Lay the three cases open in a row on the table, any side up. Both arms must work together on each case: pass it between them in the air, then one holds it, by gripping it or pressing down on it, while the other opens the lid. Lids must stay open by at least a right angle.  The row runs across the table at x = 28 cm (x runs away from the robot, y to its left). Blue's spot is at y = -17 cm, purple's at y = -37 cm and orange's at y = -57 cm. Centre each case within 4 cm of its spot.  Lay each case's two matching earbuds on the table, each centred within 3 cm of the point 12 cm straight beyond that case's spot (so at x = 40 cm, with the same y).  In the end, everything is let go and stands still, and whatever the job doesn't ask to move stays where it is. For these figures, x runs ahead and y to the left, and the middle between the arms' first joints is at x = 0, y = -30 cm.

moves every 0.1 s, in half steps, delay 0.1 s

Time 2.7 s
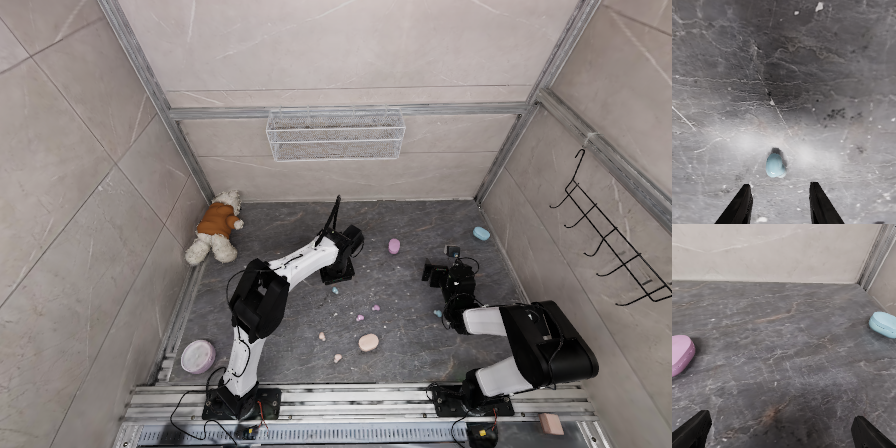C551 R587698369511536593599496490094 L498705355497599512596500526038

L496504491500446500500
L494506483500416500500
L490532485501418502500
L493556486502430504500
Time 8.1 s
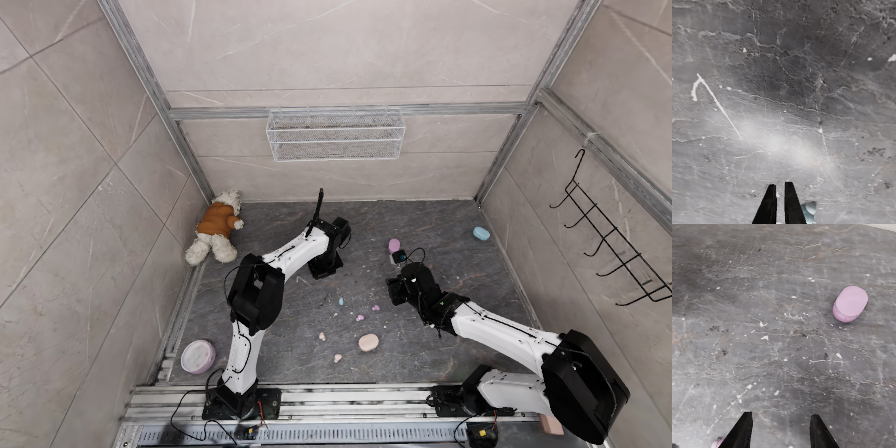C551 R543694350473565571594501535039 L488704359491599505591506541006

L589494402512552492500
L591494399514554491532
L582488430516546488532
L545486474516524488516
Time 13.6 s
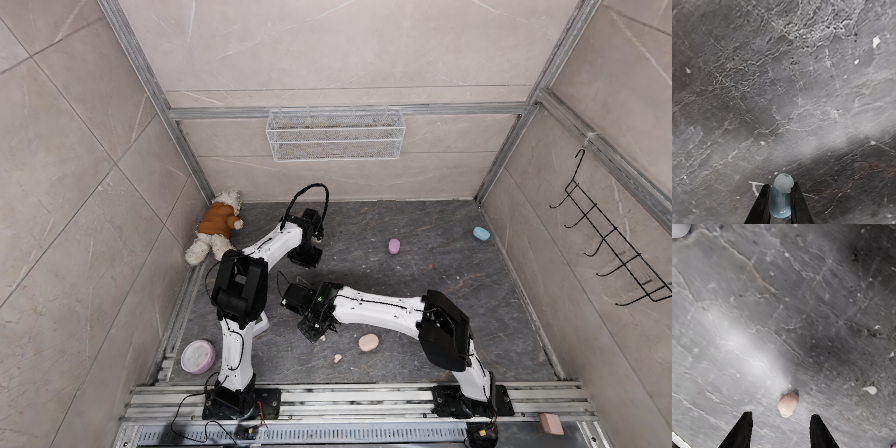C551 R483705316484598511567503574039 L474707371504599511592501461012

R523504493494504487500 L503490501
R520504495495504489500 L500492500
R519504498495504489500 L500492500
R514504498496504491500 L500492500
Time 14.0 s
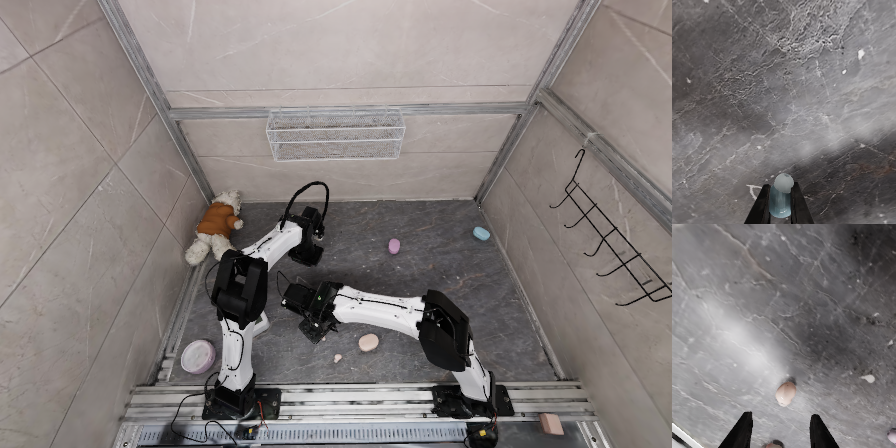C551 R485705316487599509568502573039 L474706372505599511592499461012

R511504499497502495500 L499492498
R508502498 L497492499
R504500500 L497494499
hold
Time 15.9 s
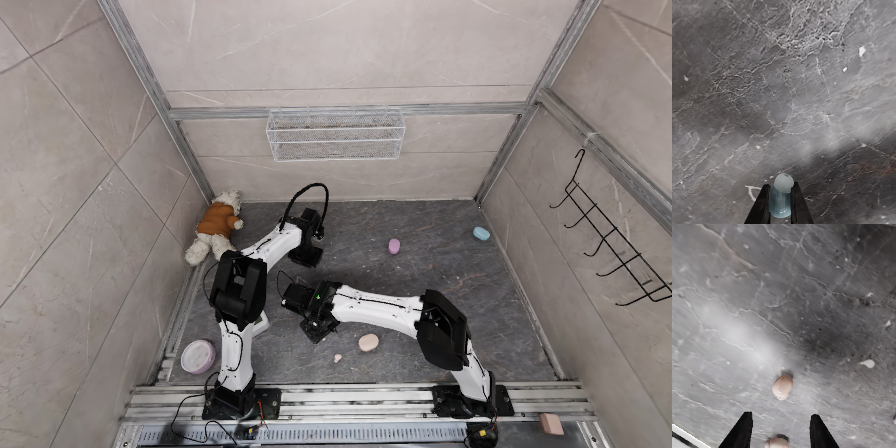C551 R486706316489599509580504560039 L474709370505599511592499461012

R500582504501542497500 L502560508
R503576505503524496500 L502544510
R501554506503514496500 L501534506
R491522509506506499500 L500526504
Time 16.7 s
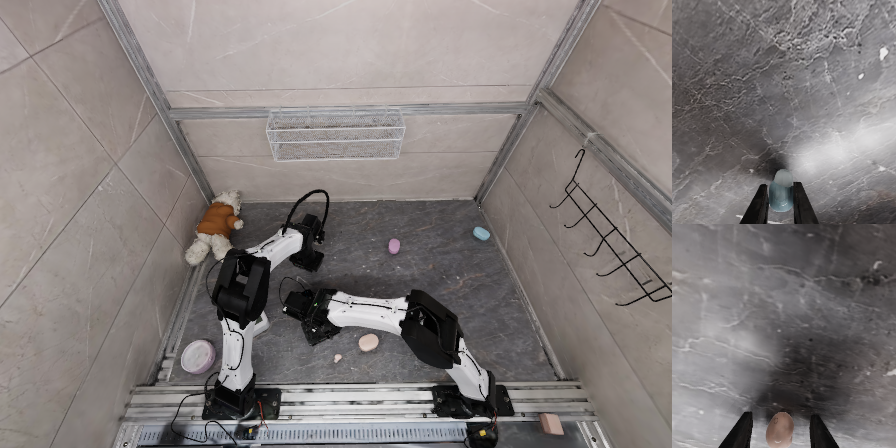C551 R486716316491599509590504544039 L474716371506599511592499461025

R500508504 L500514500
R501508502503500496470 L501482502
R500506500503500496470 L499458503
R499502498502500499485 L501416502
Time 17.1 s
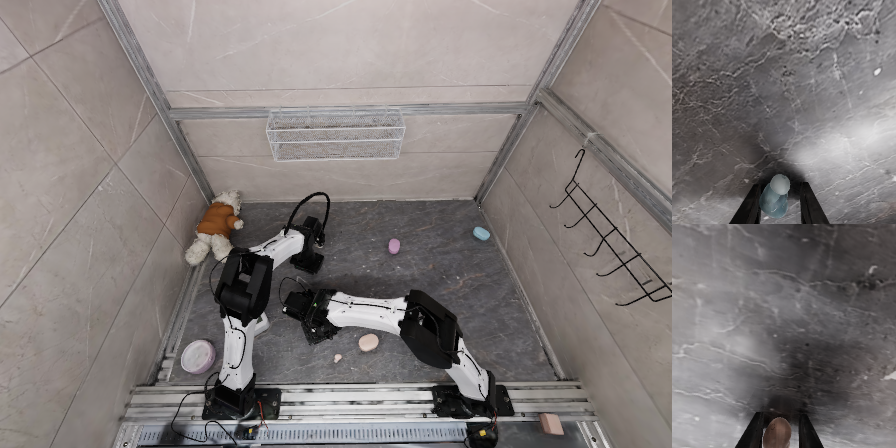C551 R486717317492599511590502544014 L474717371505599510592499461025

R497500499500500500495 L503378505
R497480499500500500495 L501388502
R498460501500500500495 L497414495
R500416500 L495448485
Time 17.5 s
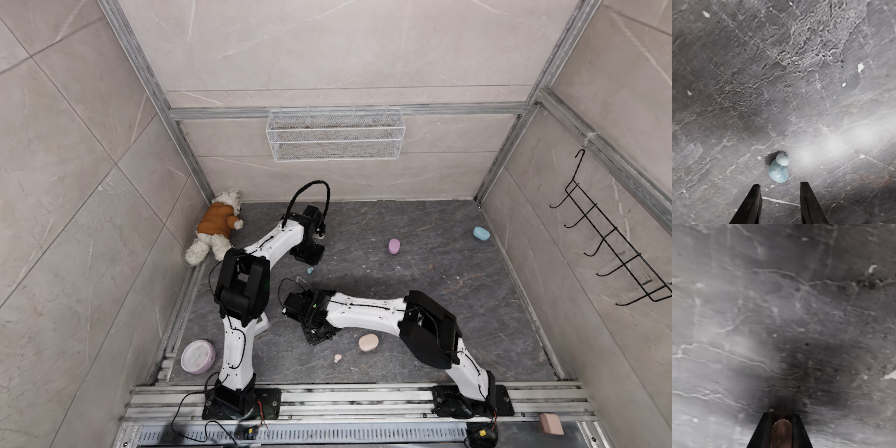C551 R486715317493599511590501544014 L475705373505599510592499461025

R500380500 L496462487
R522392509 L497462495
R546418518498504501490 L500460500507500497500
R603444544496508497490 L502460504507500497500
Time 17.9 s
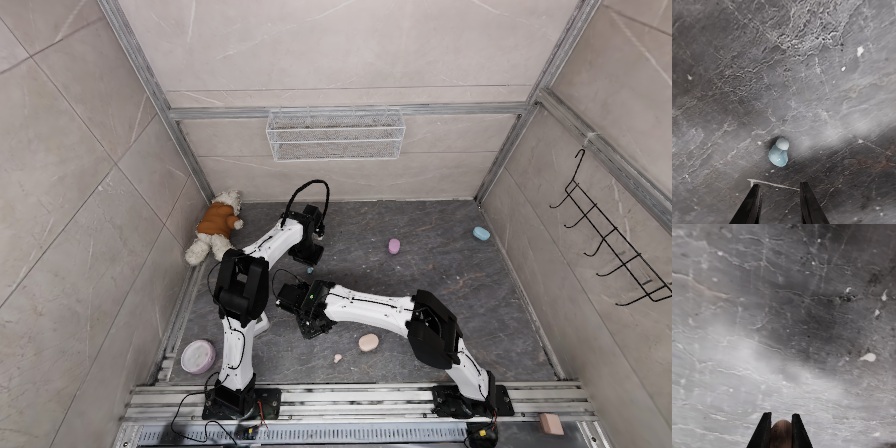C551 R485705317492599512590502544014 L474705371504600508592499461025

R638454572497512499504 L502462504507500497500
R660456594499516503500 L502472504505500497500
R656456601502514508500 L501486502
R646464597502510510490
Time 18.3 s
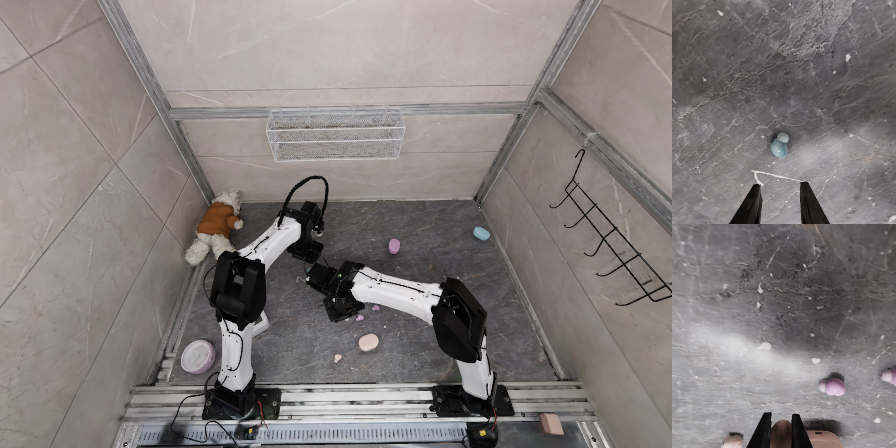C551 R514702333499599510595498530014 L474700371505599511592500461025

R641474592502508510490
R641482590502506510504 L519500489500508500500
R643488591502506510500 L538498477500518500500
R641490592503504512500 L585494446500540500500
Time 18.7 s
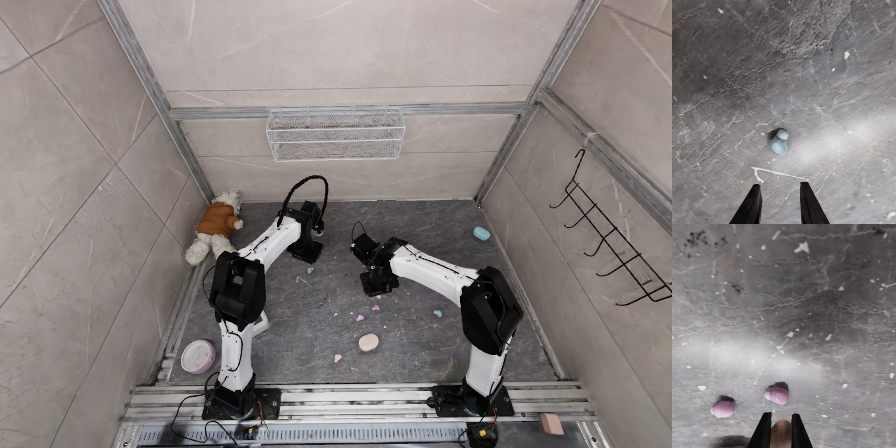C551 R540703350500600510598498518014 L477700370505599511591500458025

R640494593505504511490 L625490418501560502500
R639500591507504510490 L652496396499576503512
R636508590506502508504 L659508387497582504512
R613514579503500507500 L652526388495582503506
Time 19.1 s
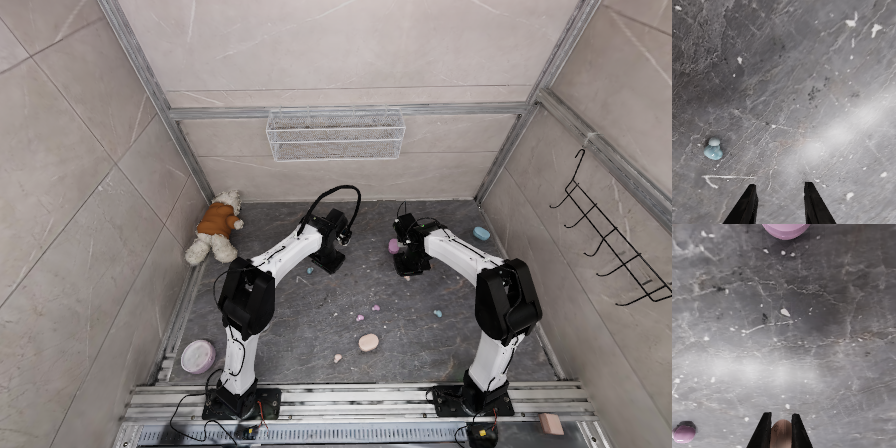C551 R566704364500599511600499508014 L502697355509599510568501427037

R590514572503498507500 L651536393496582502500
R545502547506494508490 L644550407496576502500
R511492528506490508490 L634568414495572504500
R491486513506490508504 L590566442494552505500
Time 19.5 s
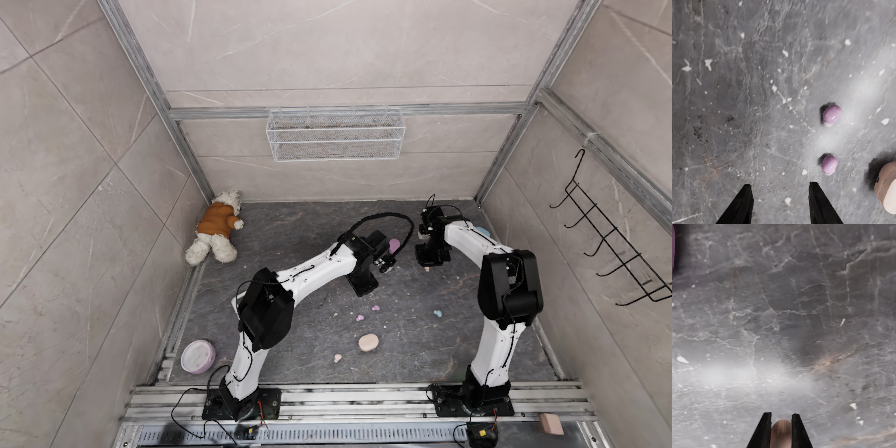C551 R576707371501599511600499506014 L523699341513599507539501408037

R490486511503492507500 L553554466494534505500
R489488510503494507500 L522538490495518503500
R491488509503494507490 L508530503496508502500
R491490504503496507490 L504532498495506503500
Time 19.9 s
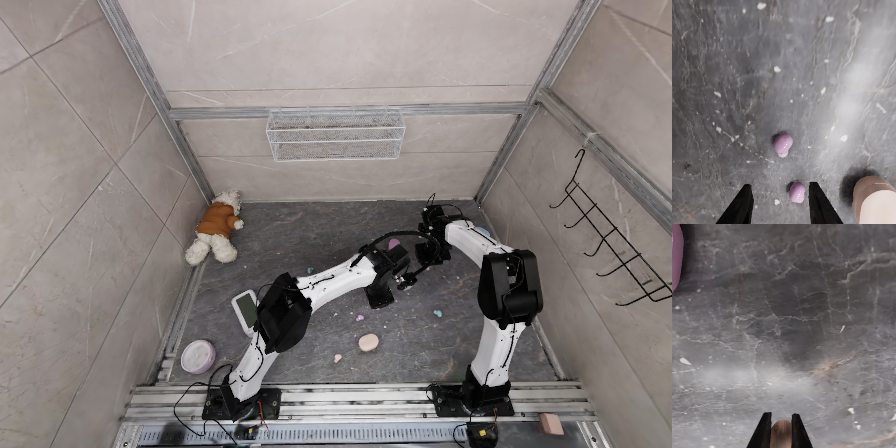C551 R576707371500599512600499508014 L529702336513599505527501404037

R491490504503496507504 L502532499495504503500
R494490505503496505500 L502532499495504503500
R495490504 L502534499495504503500
R498490505504500503490 L502532499495504503500
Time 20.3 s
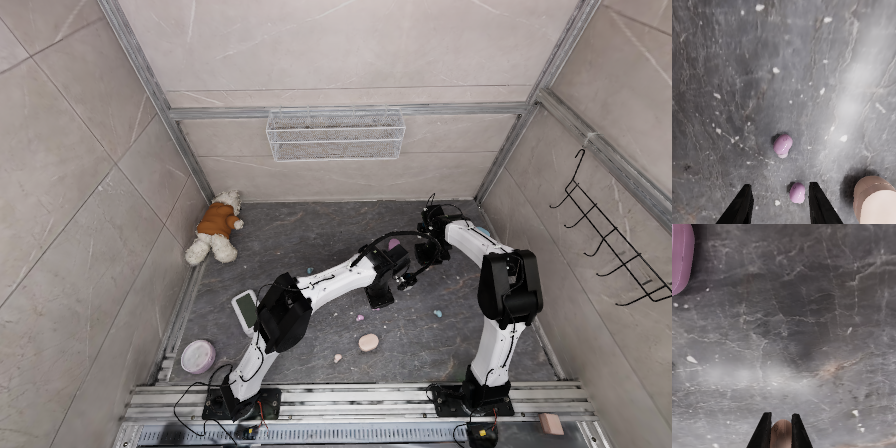C551 R575707372497599512600501510014 L530703336513599504525500403037

R499492503 L500524500
R501494502503500501504 L499512498
R501494502
R501494502
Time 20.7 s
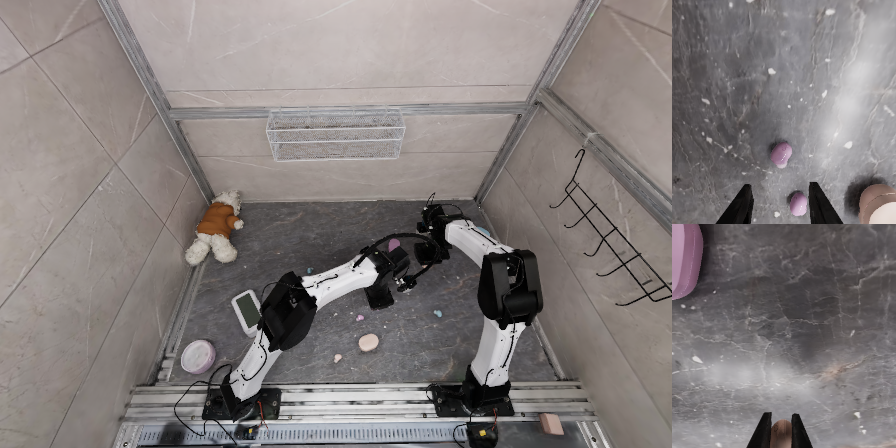C551 R575707372497599512599502510014 L530706336512599502525499403037

R500494500502500499490
R500494500
R502494499502502499504
R503494501
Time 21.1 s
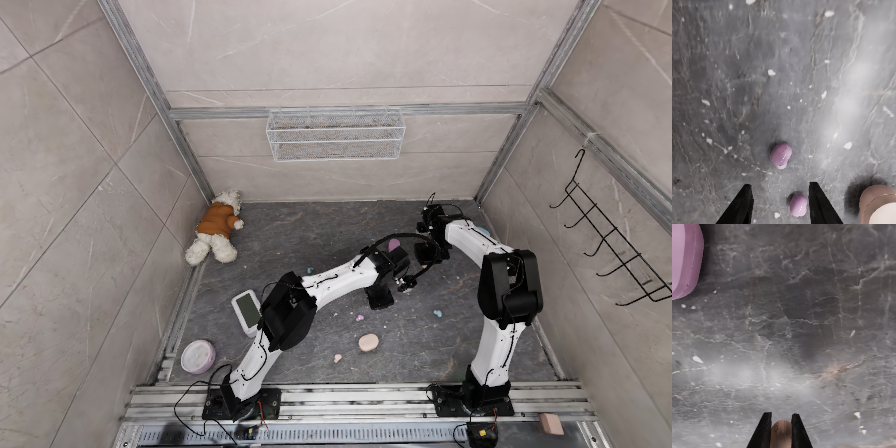C551 R575707372497599512599502510014 L530706336512599502524499403037

R503494501
R502496499
hold
hold
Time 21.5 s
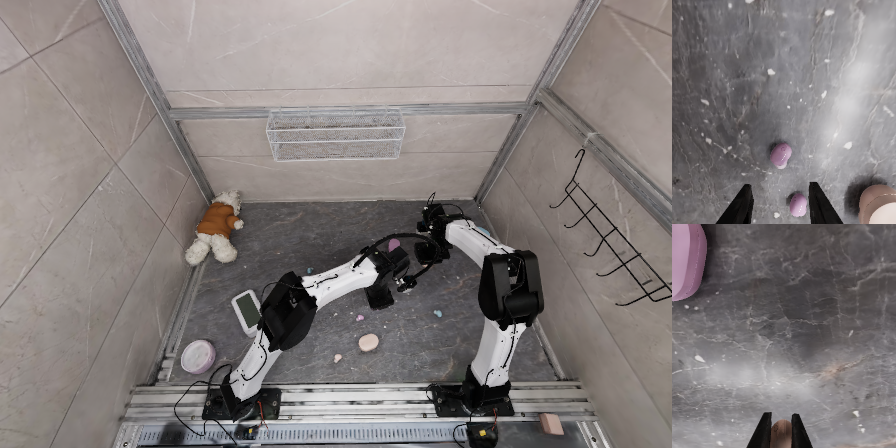C551 R575706372497599513599502510014 L530706336512599502524499403037

hold
hold
hold
hold
hold
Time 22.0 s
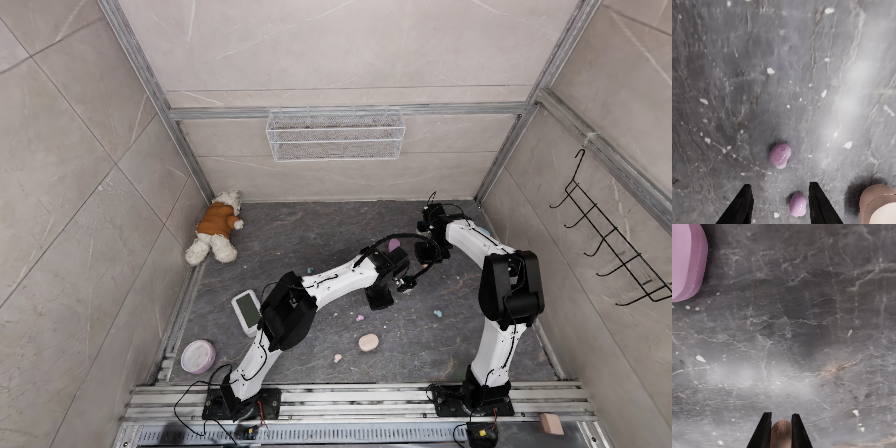C551 R575706372497599513600502509014 L530706336512599502524499403037

hold
R501502497498500501490
R501512497498498501504 L501508502
R499520498 L504518503
R499548498 L506546504
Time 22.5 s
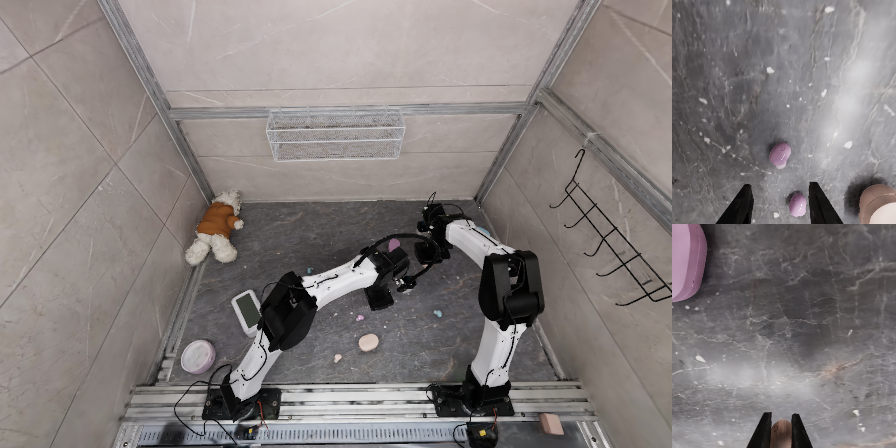C551 R575706372497599513600502509014 L529707336511599502524499403037

R499570498497498499490 L510570506
R498570501 L508572507
R498562505497498499504 L511564508
R499548507 L511540510
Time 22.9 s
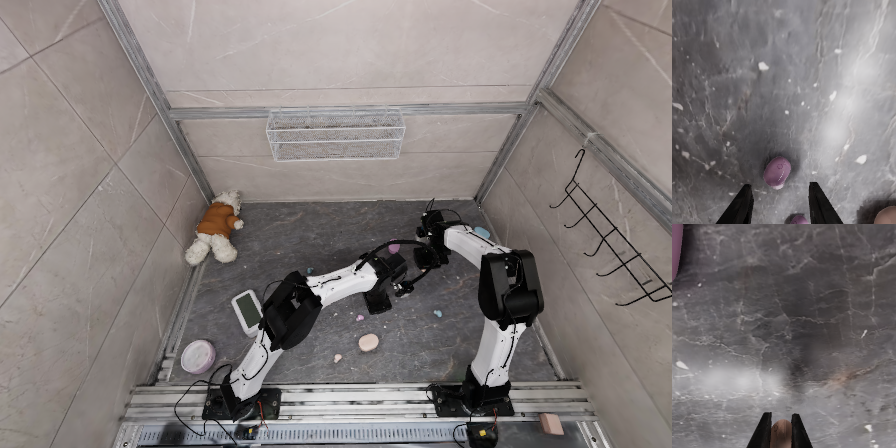C551 R575713371497599514600502509014 L529715335511599501524498403037

R500538504 L513522509
R500530500 L510514506
R499530498 L506514504
R500530496493498499514 L504516503
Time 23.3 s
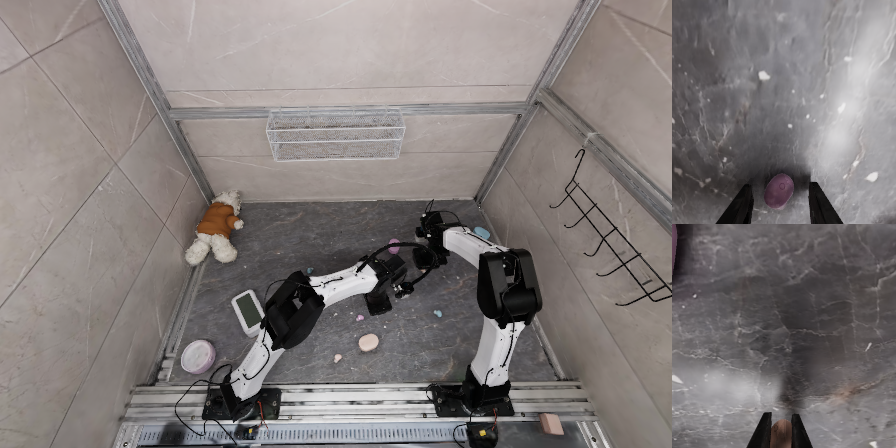C551 R575713372496599515600502509014 L530716336512599502524499403037

R500530496493498499512 L502516504
R500528496493498499508 L501514502501498502471
R500518496 L500512500499498503471
R499486498 L498506501501498502486
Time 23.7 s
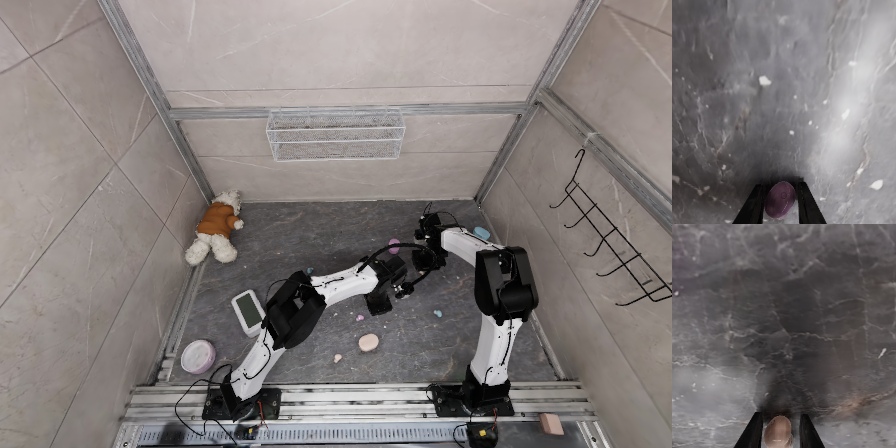C551 R575717372497599512600502509025 L530717337512599502524499403016

R500460500 L499504503501498502493
R501416502 L499484503501498502493
R501376506 L499462503501498502493
R518382516507494501500 L499418503
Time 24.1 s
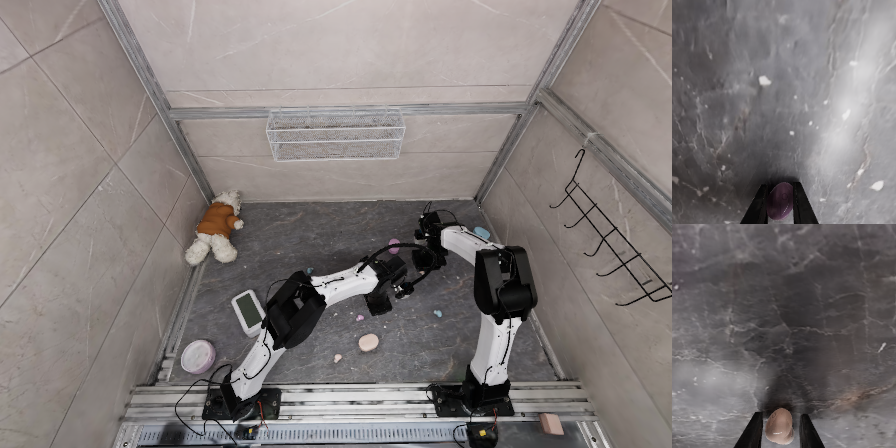C551 R575712372497599510600502510025 L530717336512599502525499403016

R537406518510488502500 L502378504
R589440533513474500500 L497388526505488496490
R629458556516462501500 L483418544505478496490
R652464583524452500534 L464456597506450490490
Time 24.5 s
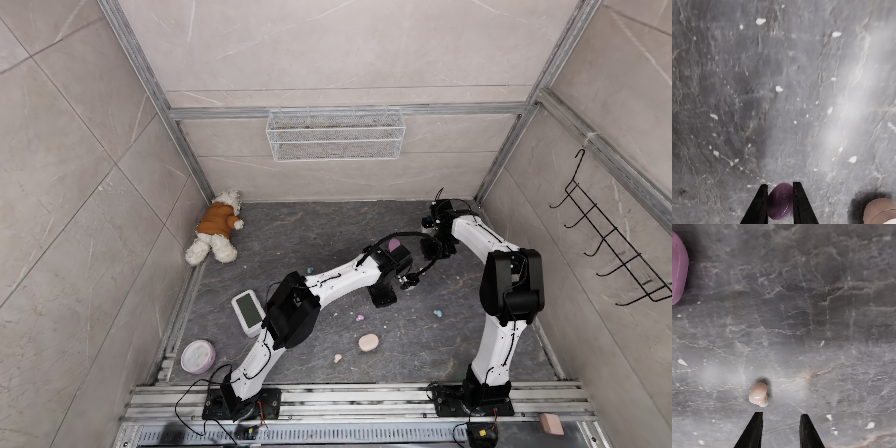C551 R586703377496599515599501516025 L532705339514599504528500404016

R659476597529442495534 L453472653510426484490
R649494595528434489519 L461492678516416477490
R647500599529430486500 L470514674517418476490
R641498601532432483500 L490514613514442482490
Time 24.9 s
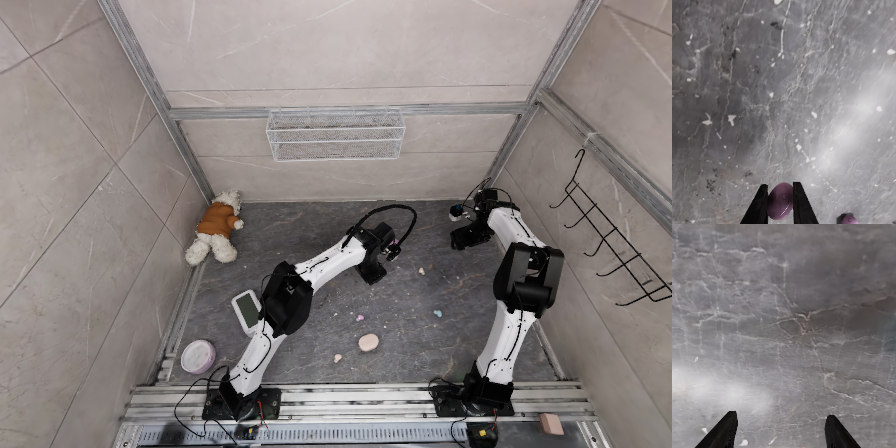C551 R616702391496597526593494537059 L522706363516598513563500422016

R639496602534432477500 L509498566511466486490
R607494580528444480500 L524476531510484489490
R576494561521454483500 L523464520511492490490
R531488536514468491500 L518466516510496493490
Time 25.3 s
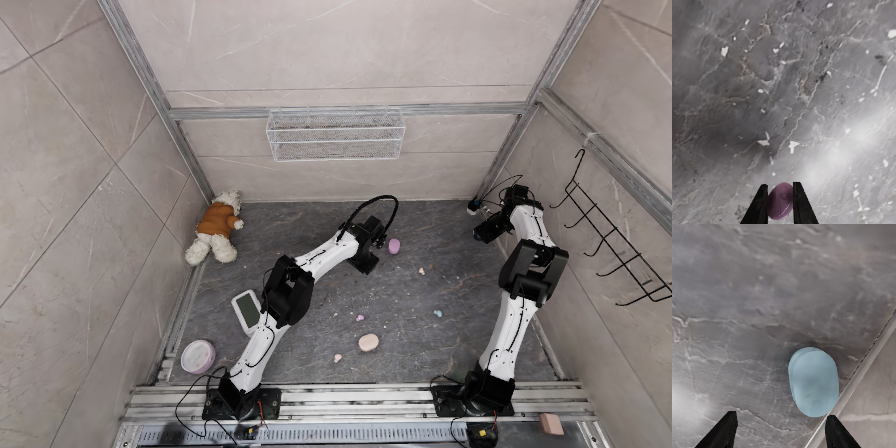C551 R640705405499593538579478557059 L522709370517597518573499432016

R500484522509478496500 L517474512508498494490
R485484510504486500500 L516474510508500494490
R486484507504490503500 L516474510508500494490
R486484507504494503500 L515476508506502495490
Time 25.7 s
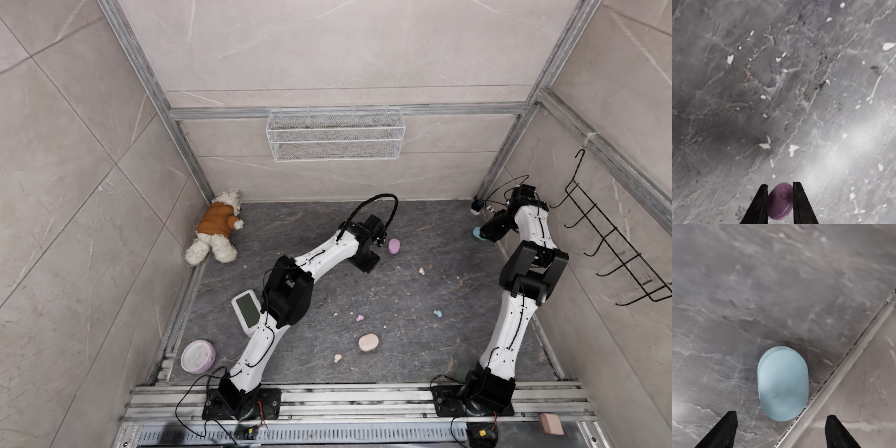C551 R641705406498592539575476562059 L523708371518596519574499432016

R486484509505494502500 L510480506505502497490
R489486510505496502500 L504486505
R493488508 L498496501
R496488506 L496500497
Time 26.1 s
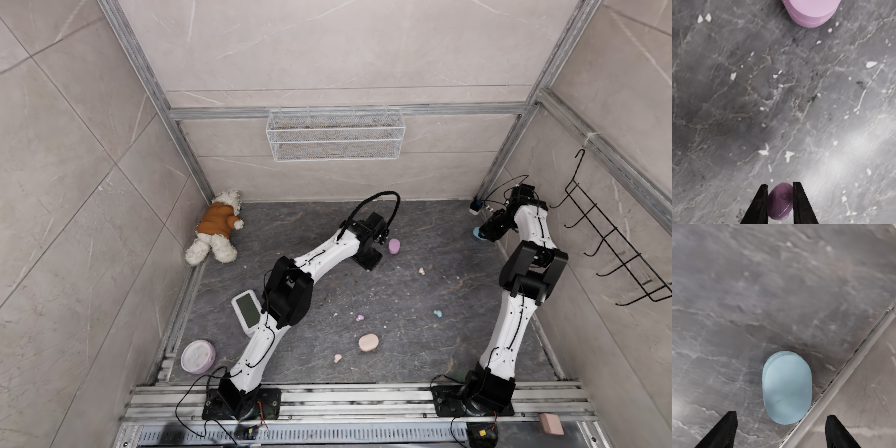C551 R639704406496592539574476563059 L524706372520596521573500432016

R500490504
R501492502
R503492501
R503492501
R503492501
R503492501
R503492501
R503492501
R503494501
R503494501
R502494499
R500494500
R500494500
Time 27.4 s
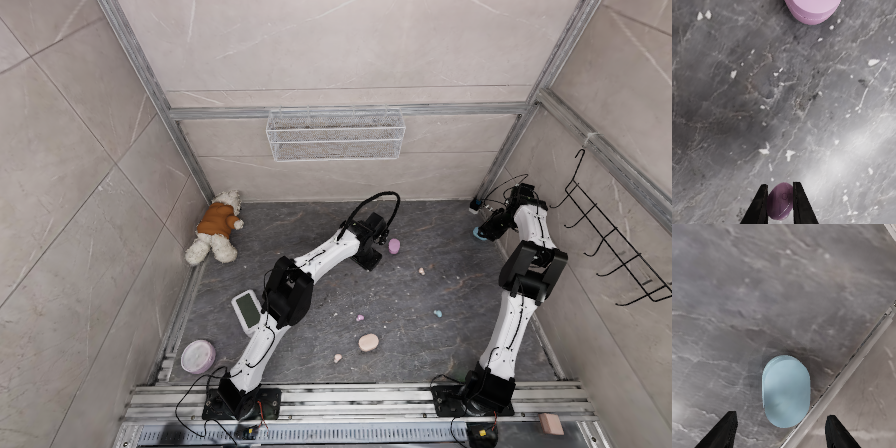C551 R639704407496591540574476563059 L524706371519596520573500432016

R502494499
R500496500
R500496500 L501496502
R502494499 L501496502
R502496499
L501496502
L501496502
L501496502
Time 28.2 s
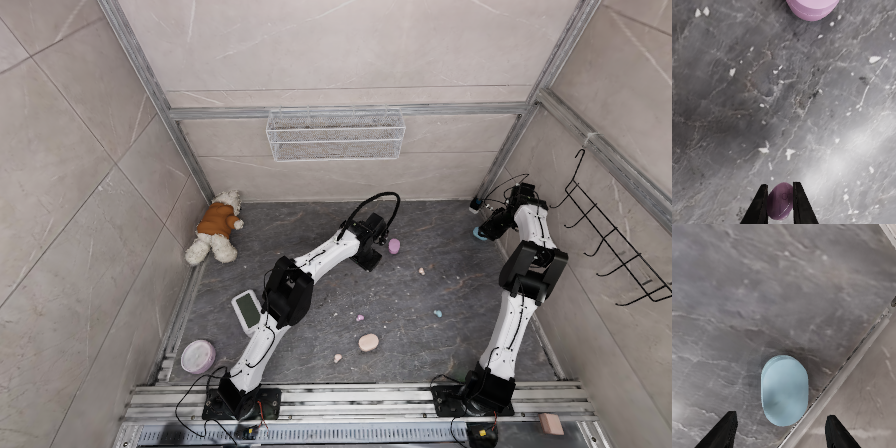C551 R639703407496591541573475563059 L524706371519596520573500432016

L501496502
L501496502
R498504501498498501500 L501504502
R495506504498496501500 L501514502
R498526510498494501500 L501540502
R498554514498492501500 L501564502501498497490
R500582513495492503500 L503560505
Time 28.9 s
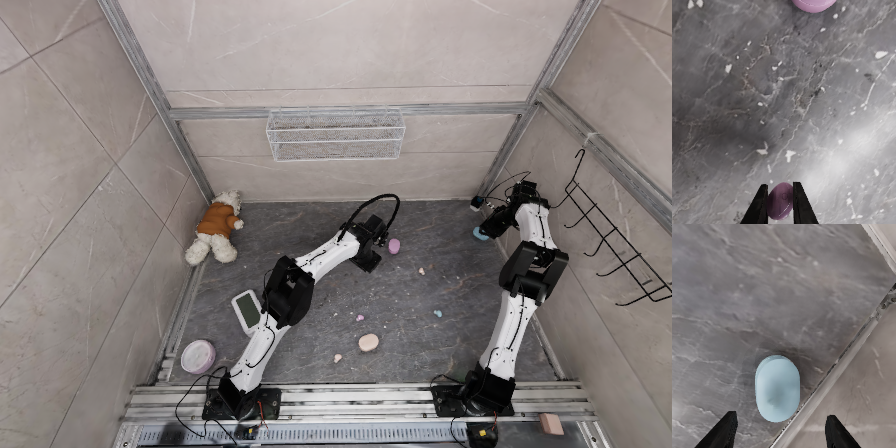C551 R640701408497590543573472563059 L523713370518597518573500432016

R503602516495492503500 L507544510505498496490
R500604509491494504500 L512520516507498492490
R500594504491494504500 L510514513506498495490
R497574499491496504500 L506512508
